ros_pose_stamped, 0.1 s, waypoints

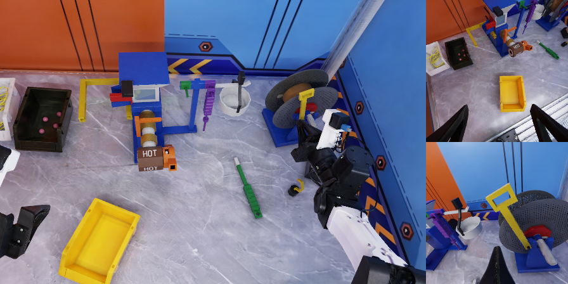R 419 -347 218, 97 22 -11, 19 -96 -21, 0. L 197 220 340, 62 -29 -73, -43 -90 0, 86. Camera 6 2 847, 50 -16 -85, -9 -99 14
right_pose: {position: {x: 0.4190, y: -0.3466, z: 0.2178}, orientation: {x: -0.747, y: -0.003, z: -0.650, w: 0.142}}
right_gripper: {position: 0.0000}
left_pose: {position: {x: 0.1973, y: 0.2198, z: 0.3398}, orientation: {x: 0.908, y: -0.202, z: 0.359, w: 0.082}}
left_gripper: {position: 0.0856}

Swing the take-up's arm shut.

right_pose: {position: {x: 0.4226, y: -0.3403, z: 0.2115}, orientation: {x: -0.763, y: -0.070, z: -0.639, w: 0.074}}
left_pose: {position: {x: 0.1967, y: 0.2195, z: 0.3408}, orientation: {x: 0.908, y: -0.201, z: 0.359, w: 0.081}}
